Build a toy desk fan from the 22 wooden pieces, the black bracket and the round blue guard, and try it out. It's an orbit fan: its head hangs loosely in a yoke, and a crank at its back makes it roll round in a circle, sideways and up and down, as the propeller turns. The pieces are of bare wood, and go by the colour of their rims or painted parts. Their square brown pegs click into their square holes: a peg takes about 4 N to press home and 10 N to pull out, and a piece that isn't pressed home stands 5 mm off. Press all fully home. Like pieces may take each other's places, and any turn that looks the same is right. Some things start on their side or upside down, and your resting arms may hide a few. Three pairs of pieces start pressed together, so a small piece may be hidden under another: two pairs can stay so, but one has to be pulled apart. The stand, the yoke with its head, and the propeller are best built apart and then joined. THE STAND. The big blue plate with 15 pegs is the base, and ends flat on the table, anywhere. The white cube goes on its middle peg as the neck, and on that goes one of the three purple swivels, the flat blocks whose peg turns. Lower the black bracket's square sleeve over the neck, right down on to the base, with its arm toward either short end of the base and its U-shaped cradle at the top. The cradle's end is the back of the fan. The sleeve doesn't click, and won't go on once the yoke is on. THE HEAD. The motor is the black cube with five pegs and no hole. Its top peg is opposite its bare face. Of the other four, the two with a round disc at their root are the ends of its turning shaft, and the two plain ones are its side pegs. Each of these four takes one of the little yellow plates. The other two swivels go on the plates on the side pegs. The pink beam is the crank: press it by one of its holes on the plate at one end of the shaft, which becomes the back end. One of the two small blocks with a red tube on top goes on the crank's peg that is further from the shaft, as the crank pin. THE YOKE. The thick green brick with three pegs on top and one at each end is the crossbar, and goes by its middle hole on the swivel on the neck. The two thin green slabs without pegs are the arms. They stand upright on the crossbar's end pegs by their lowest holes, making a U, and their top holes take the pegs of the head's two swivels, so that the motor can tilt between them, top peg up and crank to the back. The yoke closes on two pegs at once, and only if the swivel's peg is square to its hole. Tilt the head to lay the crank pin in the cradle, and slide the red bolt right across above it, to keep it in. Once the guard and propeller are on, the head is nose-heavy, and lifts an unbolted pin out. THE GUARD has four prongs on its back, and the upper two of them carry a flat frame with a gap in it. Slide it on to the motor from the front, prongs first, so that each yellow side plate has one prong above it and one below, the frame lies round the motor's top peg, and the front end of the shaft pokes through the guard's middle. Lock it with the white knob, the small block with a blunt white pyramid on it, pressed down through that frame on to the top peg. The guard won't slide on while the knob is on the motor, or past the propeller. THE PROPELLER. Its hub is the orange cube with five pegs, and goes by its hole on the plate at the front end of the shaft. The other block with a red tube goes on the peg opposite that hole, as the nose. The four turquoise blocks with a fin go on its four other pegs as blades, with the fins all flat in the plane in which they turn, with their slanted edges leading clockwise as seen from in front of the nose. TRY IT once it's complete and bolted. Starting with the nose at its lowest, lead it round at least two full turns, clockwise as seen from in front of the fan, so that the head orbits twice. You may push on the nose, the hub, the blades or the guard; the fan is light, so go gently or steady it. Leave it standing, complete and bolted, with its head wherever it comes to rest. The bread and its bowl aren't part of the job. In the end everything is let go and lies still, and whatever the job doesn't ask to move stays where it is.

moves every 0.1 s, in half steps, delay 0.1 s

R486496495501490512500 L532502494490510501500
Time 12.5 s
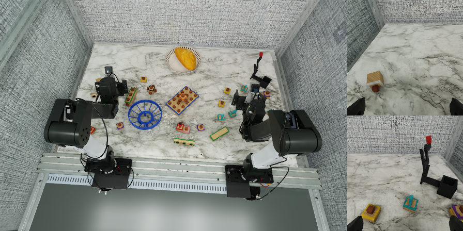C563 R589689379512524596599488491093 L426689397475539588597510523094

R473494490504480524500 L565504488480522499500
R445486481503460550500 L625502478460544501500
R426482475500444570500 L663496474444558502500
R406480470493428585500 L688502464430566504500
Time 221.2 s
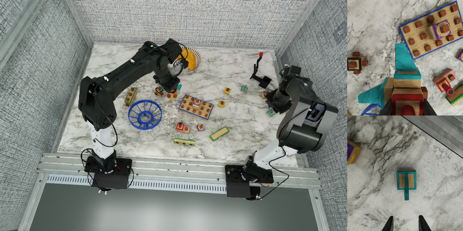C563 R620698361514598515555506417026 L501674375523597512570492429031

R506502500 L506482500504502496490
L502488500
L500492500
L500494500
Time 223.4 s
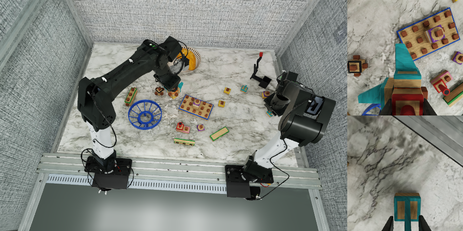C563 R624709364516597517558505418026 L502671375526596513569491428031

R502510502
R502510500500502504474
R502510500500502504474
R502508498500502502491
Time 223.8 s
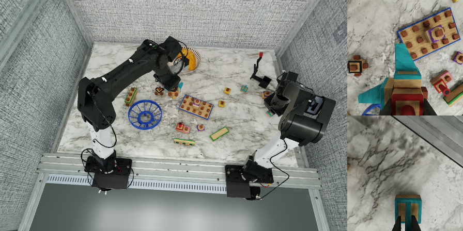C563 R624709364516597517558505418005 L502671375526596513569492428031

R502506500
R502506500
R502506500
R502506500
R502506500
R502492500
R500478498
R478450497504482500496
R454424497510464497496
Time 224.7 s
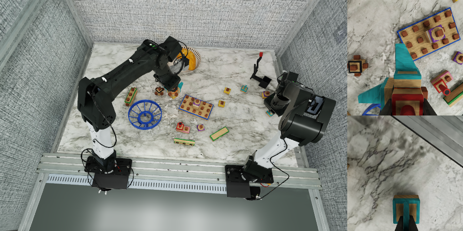C563 R624709363515597517558505419005 L502671375526596513569492428031

R430414496519436491496
R413420493527414484496
R403440492527400480496
R406450502531394476496
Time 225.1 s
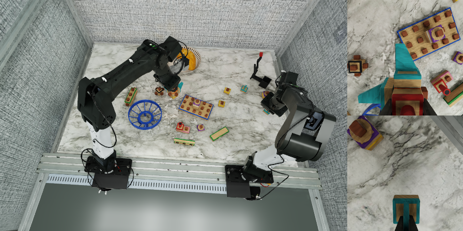C563 R615700361512595529579509439005 L502671375526596513569492428031

R407452512536392474496
R405450516540390471496
R403448516544392467496
R399446516548392465496
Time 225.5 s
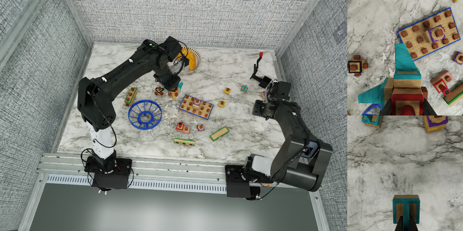C563 R599695358501588548600502494005 L502671375526596513569492428031

R397448515552394463496
R397448515554396463496
R393448513558398462496
R391446513560400462496
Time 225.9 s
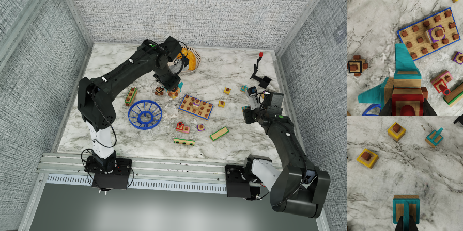C563 R584692357486577562589482542005 L502671375526596513569492428031

R386444511566402462496
R386442509570406461496
R384440507576408461496
R384436507580412463496
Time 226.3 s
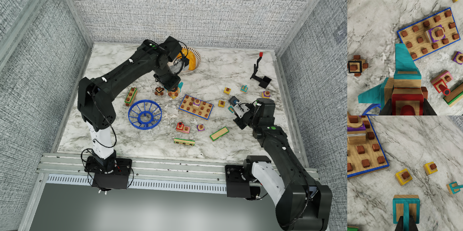C563 R567690356467564569554453570005 L502671375526596513569492428031

R382434507584416465496
R380430506590418466496
R376428506596420470496
R374426506599424474496
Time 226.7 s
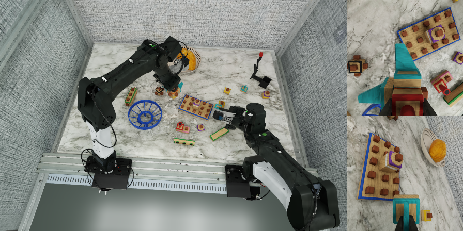C563 R552688355449551570518427566005 L502671375526596513569492428031

R370420506605428477496
R366408507613430485496
R355404517602444494496
R343396526588458502496
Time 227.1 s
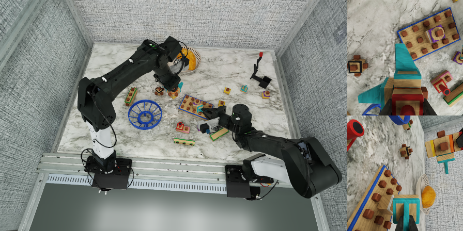C563 R530690354428537559481408534005 L502671375526596513569492428031

R376392538569476510496
R423396549553494515496
R472422540535504514496
R489446523521506511496
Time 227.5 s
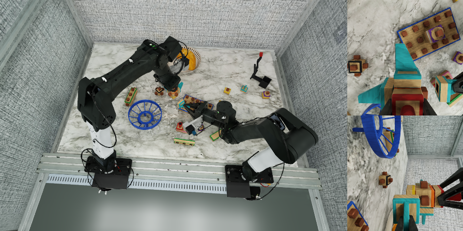C563 R514683357420524555479403511005 L502671375526596513569492428031

R493458514515504509496
R493460510513502509496
R493462510512502507496
R493464510510502507496
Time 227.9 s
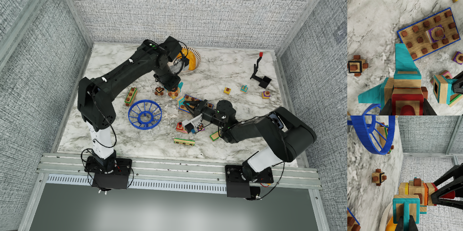C563 R514681359421520558480402507005 L502671375526596513569492428031

R493468508508500507496
R494476504506500506496
R496486500
R498494498
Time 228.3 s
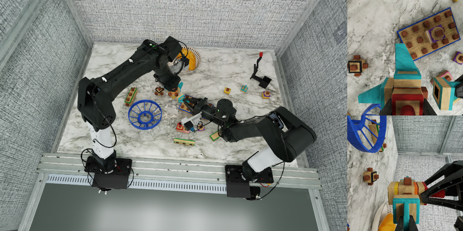C563 R514678360421517559482402504005 L502671375526596513569492428031

R498496498
R500496500
R500496500
R500496500
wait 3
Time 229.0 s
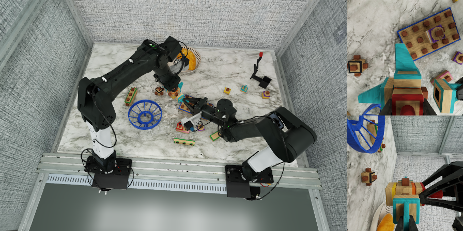C563 R513678360421516559483402503005 L502671375526596513569492428031

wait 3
R500504504
R499506510
R497508514498498498496
R493512512
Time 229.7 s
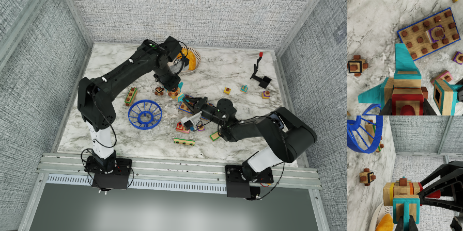C563 R513676360420515559484401503005 L502671375526596513569492428031

R491518509496496496496
R494524504496496496496
R496524502496496494496
R498522500496496496496
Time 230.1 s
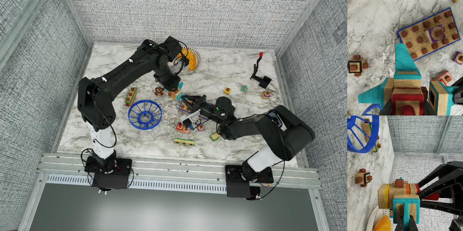C563 R512676362420514559484401502005 L502671375526596513569492428031

R498518500
R498518500
R500518502
R500512502
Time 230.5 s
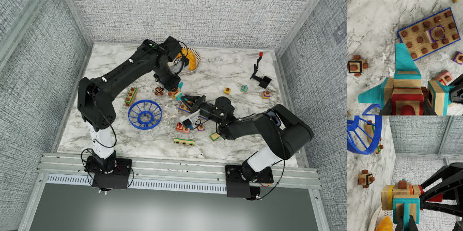C563 R511677362420515558483401503005 L502671375526596513569492428031

R500506502
hold
hold
hold
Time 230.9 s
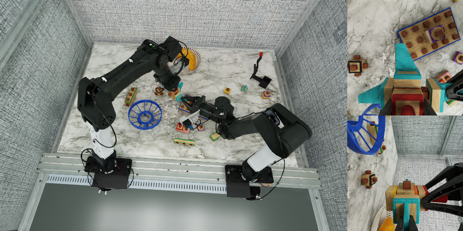C563 R511679362419517557483402504005 L502671375526596513569492428031

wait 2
R506498504
R510496505500502500496
R508496503
R504496500
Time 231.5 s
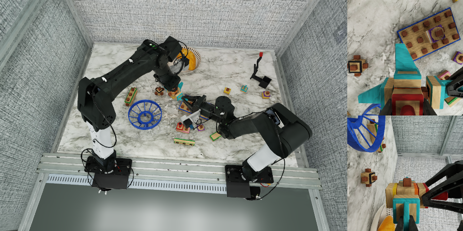C563 R513678363420516558483402504005 L502671375526596513569492428031

R500496498
R500496498
R500496498
R500496498
hold
R500496498
R500496498
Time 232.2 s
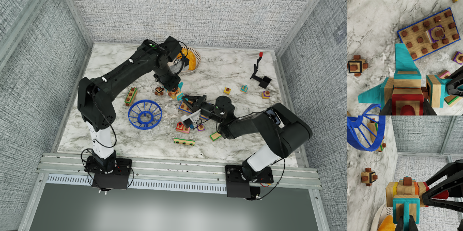C563 R513678363420517558482402504005 L502671375526596513569492428031

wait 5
R496500496
R492500493
R492498493
R494500494
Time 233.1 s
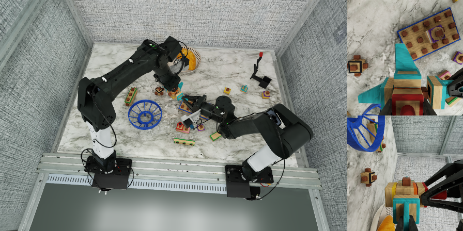C563 R512678362419517557482402504005 L502671375526596513569492428031

hold
hold
hold
hold
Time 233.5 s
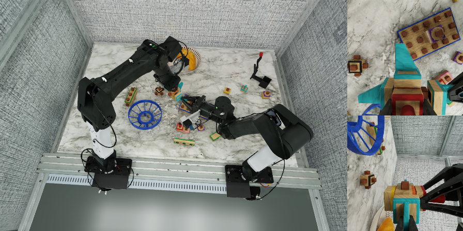C563 R511678362419516557483402504005 L502671375526596513569492428031

hold
hold
hold
hold
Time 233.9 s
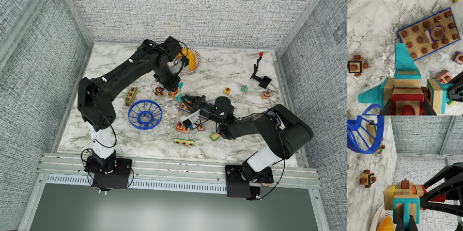C563 R511678362420516558483402504005 L502671375526596513569492428031

R502504502
R506504504
R504504504
R502504504
R500504504
R498504506
R496504504
R492504505
R492504505
R496502506
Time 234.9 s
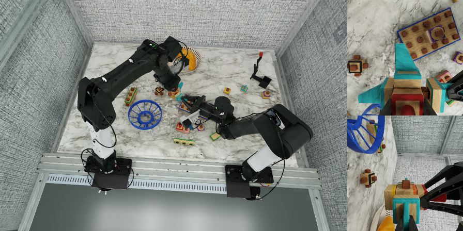C563 R511678362420517558482402504005 L502671375526596513569492428031

R496502504
R496500504
R496500504
R496500504
hold
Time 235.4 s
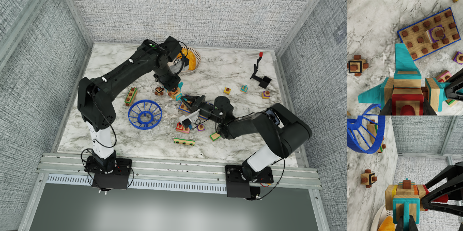C563 R511678363420517558482402504005 L502671375525596514569492428031

hold
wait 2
R500500504
R501500510
R497502508
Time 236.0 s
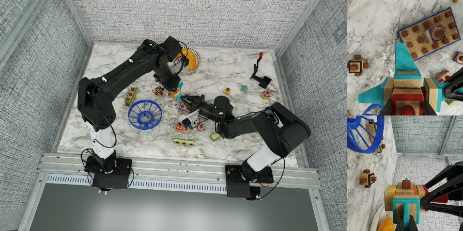C563 R511678363420516558483402504005 L502671375525596514569492428031

R492502506502498500496
R493500508 L513500483494504494490
R497498512502502500496 L524498470489508491490
R499496512 L528498466487508489490
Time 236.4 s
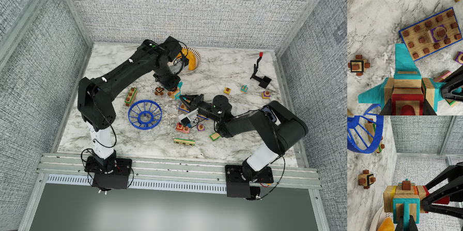C563 R510679364420516557483402504005 L501671375524596514569493428031

R501496512 L533496458485510487490
R501494514502504500496 L539494449481512483490
R501494514502506500496 L543494445481514481490
R501492514502506500496 L544492441479514481490
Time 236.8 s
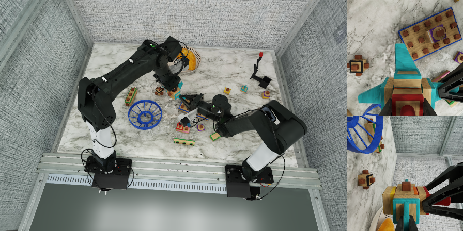C563 R510679365420516557483402504005 L502671375525596514569492428031

R503492516502506500496 L542494443479514481490
R503492516502506500496 L546492439477516481490
R503492518504508500496 L550492433477516479490
R503492520504508500496 L554490428475518478490
R503490520504508500496 L555488426472518476490
R503490520504508500496 L555490426472518476490
R503490520504508500496 L555488426474518476490
R503490520504508500496 L555488426474518476490
R503490520504508500496 L555488426472518476490
R503490520504508500496 L555488426472518476490
R503490520504508500496 L555488426472518476490
R503490520504508500496 L555488426474518476490
R503490520504508500496 L555488426474518476490
R503492516502506500496 L543492445479514481490
R503494512 L529494458483510485490
R503496508502504500496 L522496469487506489490
R502498506502502500496 L517498477491504491490
R502498506 L513498481491504491490
R500498504500500498496 L507500486494502494490
R500500502 L503500490496500496490
L500500494
R500500500 L496502500498498498490
R500502498 L494502504500498500490
R500502498500498498496 L492502505502496502490
L492502506
R500502496 L492502506
L492502506
L492502506
L492502506
L492502506
L492502505
L494502504
L494502504
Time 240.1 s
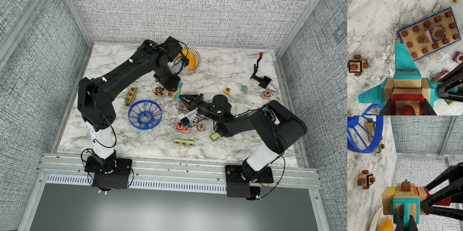C563 R510679365420516557483402504005 L502672375525596514569492428031

L494500504
L494498504
L494498504
L494498504
